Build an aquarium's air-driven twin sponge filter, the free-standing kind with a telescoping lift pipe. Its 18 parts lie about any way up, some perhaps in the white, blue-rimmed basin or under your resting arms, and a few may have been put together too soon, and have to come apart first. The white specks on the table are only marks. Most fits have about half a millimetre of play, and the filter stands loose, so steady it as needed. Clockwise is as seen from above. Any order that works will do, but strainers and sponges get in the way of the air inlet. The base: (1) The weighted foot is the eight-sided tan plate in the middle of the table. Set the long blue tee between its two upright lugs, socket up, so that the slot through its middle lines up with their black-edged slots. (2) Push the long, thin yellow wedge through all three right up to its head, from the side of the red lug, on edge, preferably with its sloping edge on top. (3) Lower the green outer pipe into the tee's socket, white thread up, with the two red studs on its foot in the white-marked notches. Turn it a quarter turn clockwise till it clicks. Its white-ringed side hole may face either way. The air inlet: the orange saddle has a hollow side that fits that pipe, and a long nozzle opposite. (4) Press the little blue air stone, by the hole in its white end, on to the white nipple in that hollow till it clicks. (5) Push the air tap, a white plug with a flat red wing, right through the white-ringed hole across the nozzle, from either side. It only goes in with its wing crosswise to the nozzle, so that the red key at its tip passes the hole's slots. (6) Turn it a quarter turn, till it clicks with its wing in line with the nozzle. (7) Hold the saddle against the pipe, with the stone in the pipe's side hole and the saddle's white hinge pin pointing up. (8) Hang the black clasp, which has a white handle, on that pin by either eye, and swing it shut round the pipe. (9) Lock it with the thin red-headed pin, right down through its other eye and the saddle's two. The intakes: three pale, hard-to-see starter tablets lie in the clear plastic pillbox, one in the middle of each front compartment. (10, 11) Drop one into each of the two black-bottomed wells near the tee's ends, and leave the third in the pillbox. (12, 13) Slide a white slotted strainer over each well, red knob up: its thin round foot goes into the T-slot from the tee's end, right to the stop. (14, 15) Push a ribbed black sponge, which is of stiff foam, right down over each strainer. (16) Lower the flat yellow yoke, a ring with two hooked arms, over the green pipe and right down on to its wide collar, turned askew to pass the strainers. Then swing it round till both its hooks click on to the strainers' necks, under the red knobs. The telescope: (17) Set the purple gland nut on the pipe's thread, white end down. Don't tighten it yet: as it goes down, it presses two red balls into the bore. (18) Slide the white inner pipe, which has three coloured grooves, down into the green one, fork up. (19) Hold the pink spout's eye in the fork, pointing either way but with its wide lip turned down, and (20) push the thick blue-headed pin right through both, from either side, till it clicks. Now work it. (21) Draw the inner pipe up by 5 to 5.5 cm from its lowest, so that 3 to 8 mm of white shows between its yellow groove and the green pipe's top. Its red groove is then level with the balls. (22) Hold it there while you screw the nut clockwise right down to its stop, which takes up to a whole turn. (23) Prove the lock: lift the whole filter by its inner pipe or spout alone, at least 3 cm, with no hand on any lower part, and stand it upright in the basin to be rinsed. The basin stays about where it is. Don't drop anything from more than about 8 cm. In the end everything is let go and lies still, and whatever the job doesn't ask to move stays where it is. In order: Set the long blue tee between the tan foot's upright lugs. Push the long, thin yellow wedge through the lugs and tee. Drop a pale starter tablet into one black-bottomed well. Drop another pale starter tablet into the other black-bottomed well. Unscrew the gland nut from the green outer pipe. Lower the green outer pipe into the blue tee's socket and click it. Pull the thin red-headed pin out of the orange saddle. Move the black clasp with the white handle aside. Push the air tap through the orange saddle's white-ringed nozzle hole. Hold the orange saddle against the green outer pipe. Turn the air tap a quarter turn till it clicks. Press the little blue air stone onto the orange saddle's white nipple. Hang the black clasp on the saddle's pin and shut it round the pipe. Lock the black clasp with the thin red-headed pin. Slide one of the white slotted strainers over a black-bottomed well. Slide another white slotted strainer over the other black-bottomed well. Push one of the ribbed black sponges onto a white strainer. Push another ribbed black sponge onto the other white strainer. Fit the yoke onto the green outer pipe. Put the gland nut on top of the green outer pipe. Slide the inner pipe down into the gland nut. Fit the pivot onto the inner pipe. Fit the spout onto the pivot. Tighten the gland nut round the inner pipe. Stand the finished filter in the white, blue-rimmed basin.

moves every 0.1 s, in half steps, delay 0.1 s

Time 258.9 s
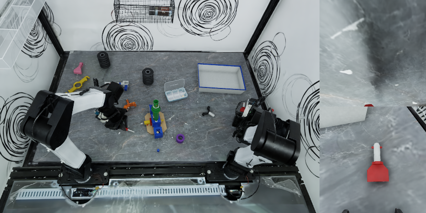C558 R609706371525558578595500470045 L464708349532594491533497594011

R518472510512506492500 L505522488491498495490
R513478506508504494500 L506524487490498496490
R510484504507504495500 L505526486489498498490
R507488501504502496500 L503528484489498498490
R504492501 L502522483489498498490
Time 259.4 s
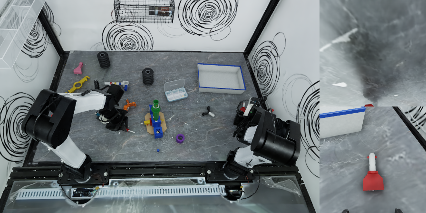C558 R611703373528553580595499468045 L465711349533594493533496594011

R503496500 L502516483489498498490
L502510483489498498490
L502510483487498499490
L502510480486498498490
L502508483487498499490
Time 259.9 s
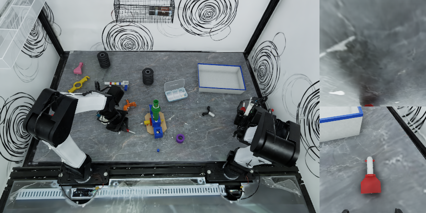C558 R611702373528553580595498468045 L465713349533594492533497595011

L501502487490498499490
L497502489493498502490
L497502492
L495502493
L496502496
